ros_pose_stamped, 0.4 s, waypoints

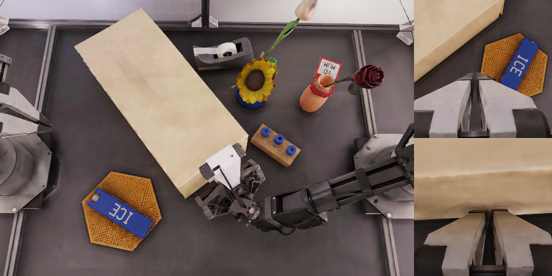R -12 -37 42, 51 37 -78, 59 -81 -1, 0. L 4 231 337, 2 -57 -82, -100 -1 -1, 0. Camera -148 -5 773, 30 0 -95, 1 -100 1
right_pose: {position: {x: -0.0118, y: -0.0368, z: 0.0418}, orientation: {x: -0.897, y: -0.289, z: -0.318, w: 0.107}}
right_gripper: {position: 0.0000}
left_pose: {position: {x: 0.0036, y: 0.2311, z: 0.3373}, orientation: {x: 0.677, y: -0.673, z: 0.216, w: 0.204}}
left_gripper: {position: 0.0000}

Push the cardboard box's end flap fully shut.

right_pose: {position: {x: -0.0001, y: -0.0288, z: 0.0453}, orientation: {x: -0.894, y: -0.292, z: -0.323, w: 0.110}}
left_pose: {position: {x: 0.0009, y: 0.2244, z: 0.3421}, orientation: {x: 0.674, y: -0.675, z: 0.216, w: 0.210}}
